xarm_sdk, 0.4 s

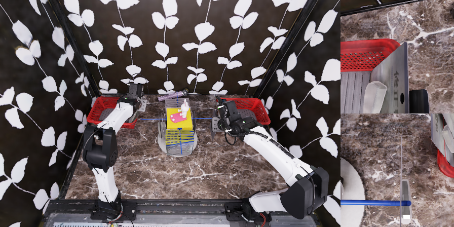R 354 -183 209, 65 3 -76, 4 -100 0, 2. L 520 242 160, 68 9 -73, -7 -98 -19, 19. Camera -129 55 874, 63 0 -78, 1 -100 1
right.set_servo_cartesian([353.9, -183.3, 209.2, 179.8, -40.7, 2.5])
right.set_gripper_position(22)
left.set_servo_cartesian([519.9, 242.3, 159.9, -165.5, -41.5, -13.9])
left.set_gripper_position(171)

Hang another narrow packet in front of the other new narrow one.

right.set_servo_cartesian([354.1, -183.6, 209.2, 179.3, -40.4, 3.1])
right.set_gripper_position(0)
left.set_servo_cartesian([515.2, 242.9, 155.1, -165.6, -40.6, -13.9])
left.set_gripper_position(178)
